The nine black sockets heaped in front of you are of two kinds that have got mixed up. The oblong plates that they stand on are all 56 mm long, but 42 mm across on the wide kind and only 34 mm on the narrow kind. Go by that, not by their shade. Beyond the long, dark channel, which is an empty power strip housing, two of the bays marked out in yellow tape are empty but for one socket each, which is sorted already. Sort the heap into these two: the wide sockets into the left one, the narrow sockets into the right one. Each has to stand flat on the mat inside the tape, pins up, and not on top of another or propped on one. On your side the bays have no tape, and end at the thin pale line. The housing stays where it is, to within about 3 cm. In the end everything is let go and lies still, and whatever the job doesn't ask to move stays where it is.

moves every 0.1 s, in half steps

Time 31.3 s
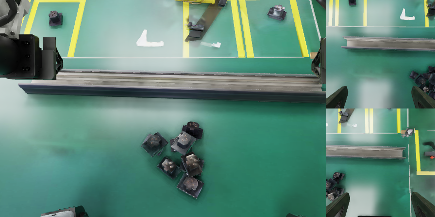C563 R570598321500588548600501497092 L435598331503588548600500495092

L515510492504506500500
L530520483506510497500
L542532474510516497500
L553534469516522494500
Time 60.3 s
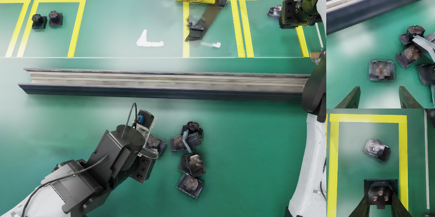C563 R585656404502587550600499497032 L480656309531577556588500452057

R493492507
R495492507
R497494506
R499494506
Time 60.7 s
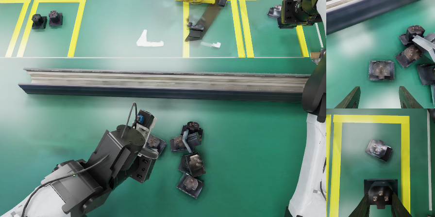C563 R585656404501587550600500498032 L480656309531577556587500452057

R499494506
R502522502496500500490 L509512505500504498500
R508550499492502501490 L515524511498506498500
R508568497488502503490 L516540517496506500500
R507584493486502503490 L516552517494508505500
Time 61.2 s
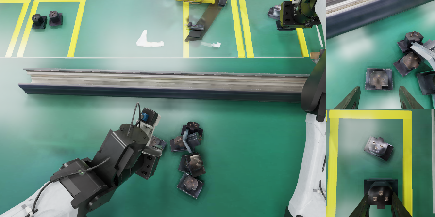C563 R585661404500588548600501498032 L483659312533574558587500451057

R507576493486502503490 L512548515492508505500
R505560493490502503490 L507538513492506505500
R504546496492502501490 L505526510494504503500
R502542496492502501490 L502522504496504502500
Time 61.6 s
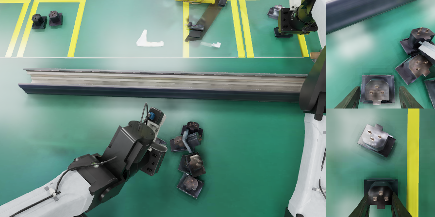C563 R585666403500589545600502498032 L485664314532576556587500450057

R502522500496500500515 L498512502496502502460
R500502502500500500515 L494508503496500502460
R500502502500500500513 L496504502496500502464
R500504502 L496504500496500500469
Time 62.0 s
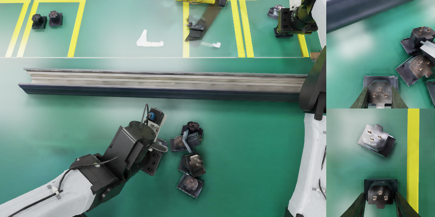C563 R585666403500589545600502498045 L485665314532576556587500450031

R500504502 L498504500496500500469
R500504502 L498504500496500500469
R501468506506500499500 L505476510500500498490
R501432510514500497500 L512448517505500493490
R501418510516500496500 L514418519507500491490
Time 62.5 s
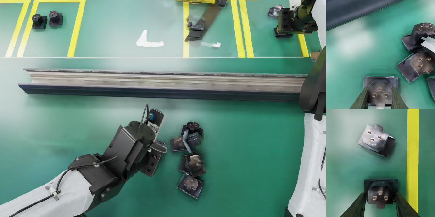C563 R585665404500589545600502498045 L484664313531578555587501450031

R503406510518500496500 L516396520509500491490
R503390510522500496500 L514376521509500491490
R501384510522500496500 L512368519507500491490
R501394506520500496500 L512378517509500491490
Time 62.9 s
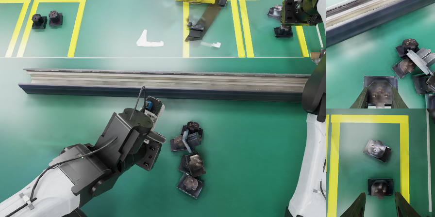C563 R586656405501586551600500498045 L484649314531577555587501450031

R500406504518500496500 L512392517509500489490
R500440502512500497500 L507434511505500493490
R500464502508500499500 L505464510502500496490
R500482500504500500500 L503482506
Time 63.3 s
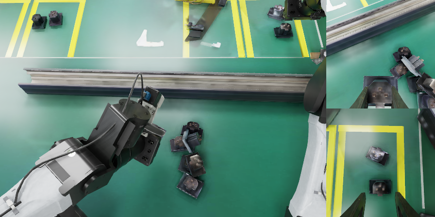C563 R586651405502584554600500498045 L485642314532576556587500450031

R500490498 L503484506500500498490
R500496498500500500500 L503488506
R500502496 L501492506498500500490
R500506496496500500500 L500494504
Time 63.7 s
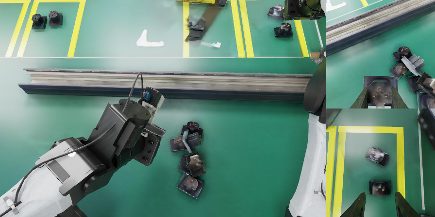C563 R586651406502584554600500498045 L485643314532576556587500450031

R500512496 L500498504
R500510498 L500496504
R500508500 L498496504
R500508500 L500496504
R500510500 L500496504
R500508500 L500496504
R500508500 L500496504
R500508500 L498496504
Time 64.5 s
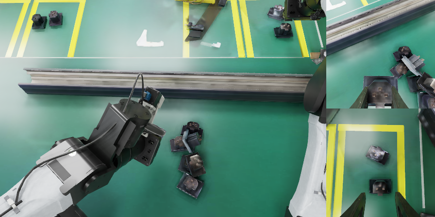C563 R586651405501585553600500498045 L485643314532577556587501450032

R500510500 L500494504
R500508500 L500494502
R500508500 L502494502
R500508500 L502492502
R500508500 L502492502
R500510500 L502494502
R485482491502500500500 L496476517500502498490
R470458481506500499500 L489458531504502496490
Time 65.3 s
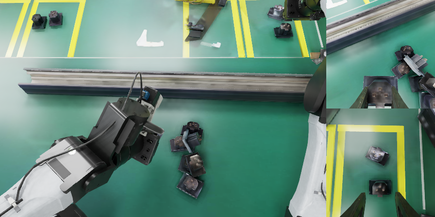C563 R586653405501585553600500498045 L483643315530577556588501452032

R461452456 L475448551507502493490
R456432444508500499500 L468444562509504493490
R460430460510500499500 L482460542506508495490
R457444456508500499500 L482466542506510497490
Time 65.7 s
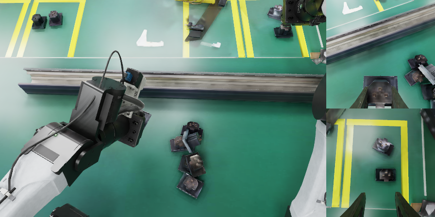C563 R581647398501583555600500499045 L476639323528576558590500456032

R456468444504500500500 L473466549508508497490
R448480427500498500500 L458464563510504497490
R444472427 L458464566510504497490
R445466429504496500500 L458466566510506497490
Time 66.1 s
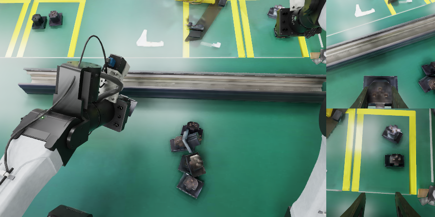C563 R575647387499584554600500502045 L467638332525576559592501460032

R447464429 L458468566510506497490
R450470427504498500500 L456470567512506497490
R450476427502498500500 L457470569512504497490
R450480427502498500500 L455472569510504499490
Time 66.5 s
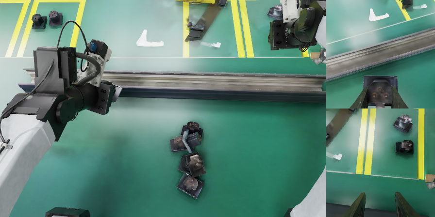C563 R567644375497584555600501505045 L457638342523576561593501464032

R450482427504498500500 L455472571510502499490
R450484427504498500500 L453474571512502499490
R452486426502498500500 L451476571512500499490
R454486426502498500500 L449478569510500499490
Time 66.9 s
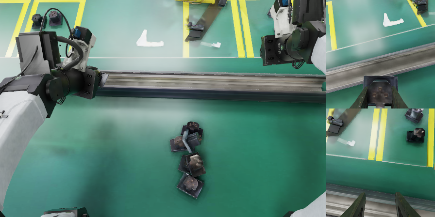C563 R560643364494583555600501509045 L447638352520575563595502468032

R454490426502498500500 L449480571510500499490
R454490426504498500500 L447480574512500499490
R454492426504498500500 L447480572512498497490
R456496424502498500506 L447482572510498497490
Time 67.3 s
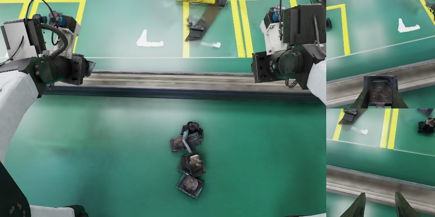C563 R552642352491583555599501514047 L437639362517574565596502473032

R458498422500498500506 L445482572510498499490
R460500422500498500505 L445484572510498499490
R460502422498498500500 L443486572510496499490
R460504422 L443488572510496499490
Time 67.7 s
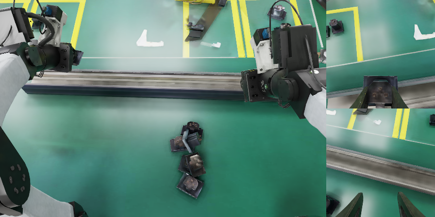C563 R545641340488582556598502519053 L427640372513573567597503478032

R460506424498500500500 L443488572510496499490
R462508423500500500500 L441490570510496497490
R464508423 L441490572510494497490
R466510423498502498500 L441494570510494497490
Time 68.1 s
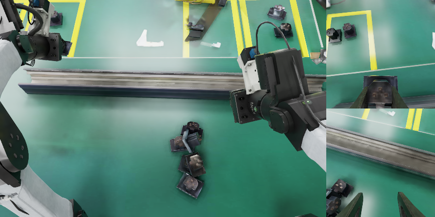C563 R537641328484582555597503523053 L418642382510572569599503483032

R468510425498502498500 L441496570510494495490
R471512427 L438500566508492495490
R469512427500504498500 L438502566506492495490
R471512429 L438502566506492497490
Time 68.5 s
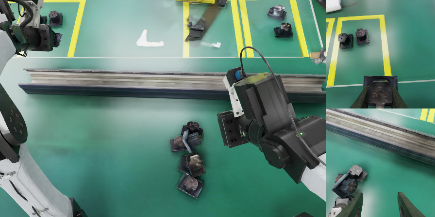C563 R529642316481582554596503529053 L408645392506571571599503488032

R473512430502506500500 L436504565506492497490
R475514432502508500500 L434510563504492498490
R477514434502510498500 L432514561504490498490
R477516436502510498500 L432516561504492500490
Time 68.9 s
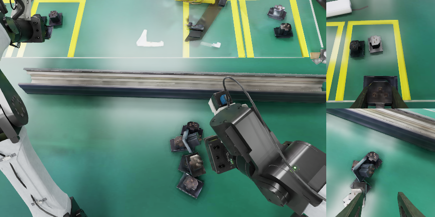C563 R521642304478582553594503534053 L398648403503570572600503493032

R478516440504512500500 L436516559504492500490
R494512462504514500500 L454508539504494500490
R497514470504516498500 L457510534504494500490
R497516472504514496500 L459508534504496498490
